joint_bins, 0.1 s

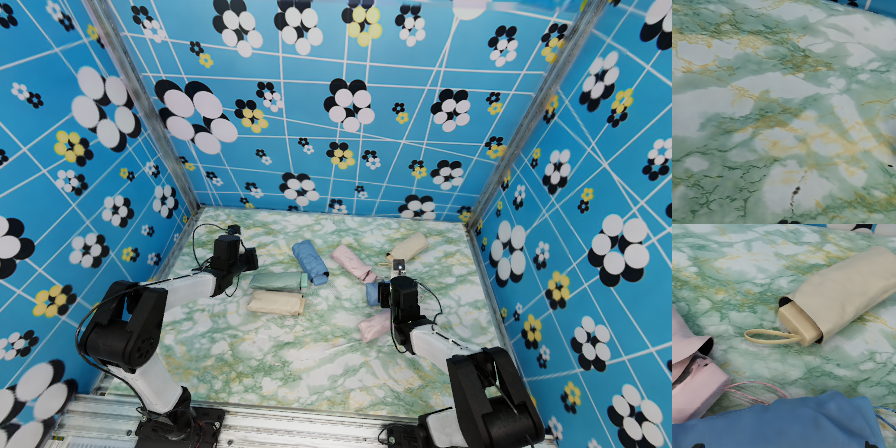R joints 17 85 31 21 16 3, 388 -235 98, 86 -2 -51, 3 -100 9, 67. L joints -9 100 52 11 -3 -19, 464 242 91, 79 -6 -61, 10 -97 22, 0. Camera -75 -69 874, 67 3 -74, 7 -100 2

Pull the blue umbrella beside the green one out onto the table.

134 132 138 115 126 128 185 127 136 143 117 134 121 0
